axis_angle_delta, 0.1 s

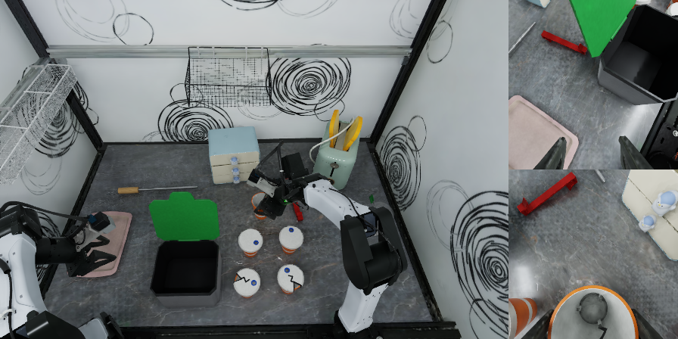R 378 -93 106, 27 58 -77, 90 -43 -1, 65. L 188 310 195, 34 -54 -77, -84 -54 0, 49. Camera -132 -48 895, 63 -2 -77, -2 -100 1

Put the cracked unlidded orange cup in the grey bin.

right position: -1.5 0.2 6.5; rotation: 0.13 -0.66 0.74 1.1; gripper: 5.0
left position: 0.0 0.0 0.0; gripper: 5.0
